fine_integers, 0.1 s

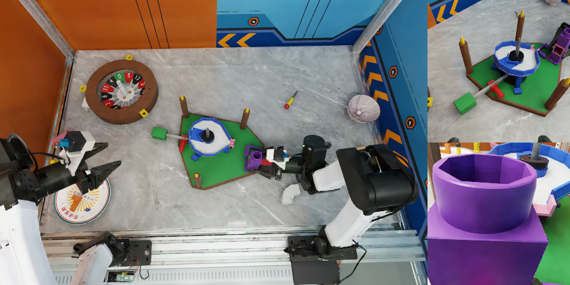R 264 -118 55, 18 97 -19, 98 -16 9, 50. L 225 259 271, 54 -71 -45, -79 -61 2, 54. Camera 33 21 837, 36 -1 -93, -3 -100 0
26439,-11768,5503,-14517,-13274,-12932,4991,22515,25942,27107,20966,-10107,12847,5387

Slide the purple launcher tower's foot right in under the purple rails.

25297,-11872,4723,-14445,-13774,-11055,5026,22513,25934,27083,20963,-10113,12848,5386
